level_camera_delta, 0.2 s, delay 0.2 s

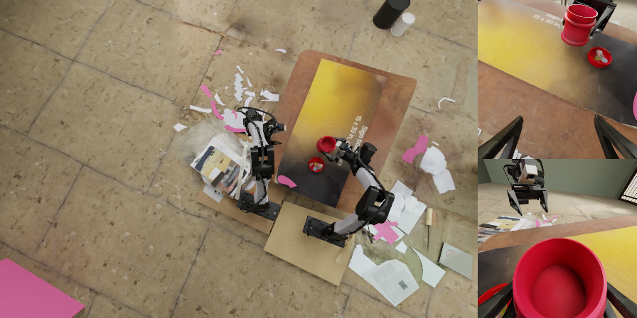R 468 1149 307, -77 26 58, 56 -13 82, 84. L 219 1160 368, 86 51 -1, -1 0 -100, 91. Camera 1239, 0 98 20, 100 0 0

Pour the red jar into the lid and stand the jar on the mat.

R508522522504502495481 L500500500500500500501
